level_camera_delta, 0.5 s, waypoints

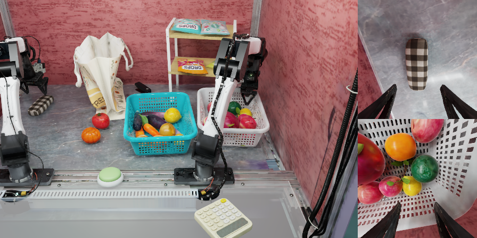R 291 653 1250, 0 100 9, 18 -9 98, 65. L -636 667 1336, 4 98 22, 99 -1 -16, 84. Camera 761, 0 52 86, 100 0 0

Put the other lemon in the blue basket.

R502583500501502495499 L500500500500500500500
